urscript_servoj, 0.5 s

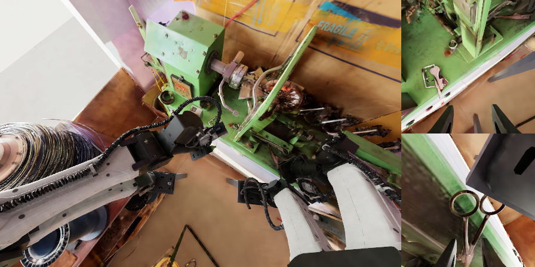R joints -39 61 23 -52 -4 112, 103 -297 112, 4 6 -100, -49 87 3, 31. L joints -48 60 30 -20 11 12, 166 -4 203, 28 -59 -75, -91 -43 0, 45. Camera 57 -2 666, 28 8 -96, 10 -99 -5
servoj([-0.6742, 1.0724, 0.3991, -0.8994, -0.0719, 1.9601]) # right
rq_move(172) # right
servoj([-0.8434, 1.0550, 0.5281, -0.3474, 0.1883, 0.2178]) # left
rq_move(132) # left

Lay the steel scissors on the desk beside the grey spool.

servoj([-0.6794, 1.0747, 0.3774, -0.8706, -0.0710, 1.9468]) # right
rq_move(125) # right
servoj([-0.8441, 1.0544, 0.5300, -0.3478, 0.1884, 0.2179]) # left
rq_move(131) # left
